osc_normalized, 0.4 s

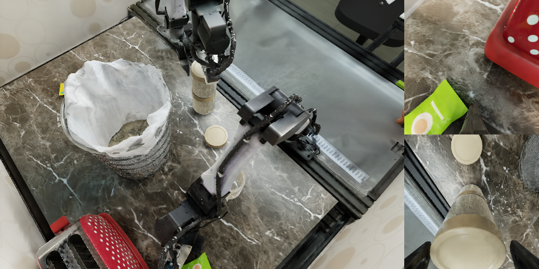R 136 20 207, 2 5 -100, 89 -46 0, 93. L 524 354 14, 61 32 -73, 47 -88 1, 0. Camera 479 406 792, -30 -34 -89, -75 66 0

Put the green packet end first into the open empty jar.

[-0.064, -0.163, 0.315, 0.237, -0.130, 0.002, -1.00, 0.010, -0.010, 0.070, 0.000, 0.000, 0.000, 1.00]
